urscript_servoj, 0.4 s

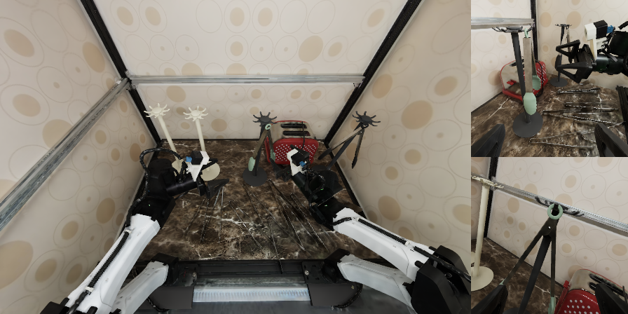R joints 28 66 34 40 1 -20, 349 -124 322, 88 45 12, 40 -86 32, 90. L joints -13 56 44 3 50 7, 270 114 330, 44 -89 -9, -90 -44 1, 90. Camera -54 65 795, 64 -2 -77, -1 -100 1
servoj([0.4880, 1.1594, 0.5897, 0.6902, 0.0107, -0.3465]) # right
rq_move(2) # right
servoj([-0.2209, 0.9843, 0.7724, 0.0591, 0.8787, 0.1195]) # left
rq_move(1) # left

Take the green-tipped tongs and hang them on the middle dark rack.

halt
